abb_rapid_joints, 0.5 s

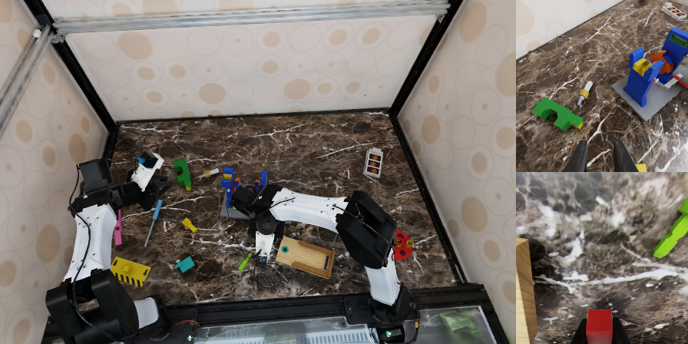R joints 55 116 83 -56 3 -113, 225 -3 31, 4 -2 -100, 23 97 -1, 15. L joints 17 77 57 -35 51 48, 338 273 201, 57 -63 -52, -74 -67 1, 23. Camera -113 46 927, 54 -4 -84, -7 -100 0
T_ROB_R: MoveAbsJ [54.8,116.1,83.1,-56.3,2.5,-112.8], vmax, fine, tool0;
T_ROB_R: g_MoveTo 15.4;
T_ROB_L: MoveAbsJ [16.8,77.0,56.6,-34.7,50.9,48.1], vmax, fine, tool0;
T_ROB_L: g_MoveTo 23.1;

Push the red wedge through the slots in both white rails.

T_ROB_R: MoveAbsJ [54.3,116.9,81.5,-51.3,9.3,-114.8], vmax, fine, tool0;
T_ROB_R: g_MoveTo 0.5;
T_ROB_L: g_MoveTo 23.3;
